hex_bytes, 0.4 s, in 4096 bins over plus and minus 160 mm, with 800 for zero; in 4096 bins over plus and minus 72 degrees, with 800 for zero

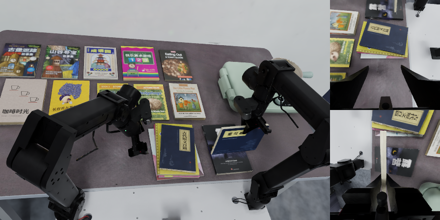R 400 684 505, -2 98 -21, -24 20 95, 9. L 62 747 465, 54 84 7, 19 -4 -98, 87. Camera 839, 14 77 62, 98 -18 0

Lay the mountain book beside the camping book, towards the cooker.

5397BB8789305994A5FFF80A7FD7FB802809800002
